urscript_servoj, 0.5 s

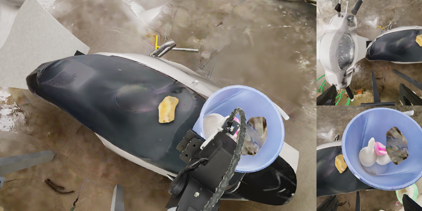R joints -9 85 63 -37 9 -4, 361 -314 1148, 48 -24 -85, -18 -97 17, 93. L joints 12 77 99 -84 6 12, 275 271 1321, 48 -1 -87, -3 -100 -1, 93. Camera 280 -104 1853, 16 -6 -99, 44 -89 13
servoj([-0.1544, 1.4834, 1.0929, -0.6408, 0.1601, -0.0629]) # right
rq_move(2) # right
servoj([0.2132, 1.3385, 1.7270, -1.4653, 0.1100, 0.2158]) # left
rq_move(0) # left

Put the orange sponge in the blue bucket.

servoj([0.0817, 1.4177, 0.8774, -0.3823, 0.2566, -0.0672]) # right
rq_move(20) # right
